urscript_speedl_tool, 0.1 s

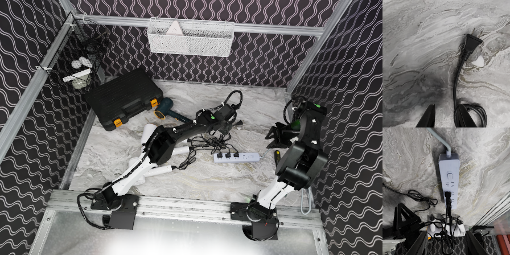R 351 817 412, -45 89 2, -6 -1 -100, 42. L 191 937 571, 40 81 43, 73 0 -68, 28. Camera 988, 1 86 51, 100 -1 0

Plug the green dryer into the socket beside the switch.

speedl(in_tool([0.000, 0.000, 0.000, 0.00, 0.00, 0.00]), a=5) # right
rq_move(139) # right
speedl(in_tool([-0.001, 0.004, 0.001, 0.02, 0.03, 0.01]), a=5) # left
rq_move(178) # left
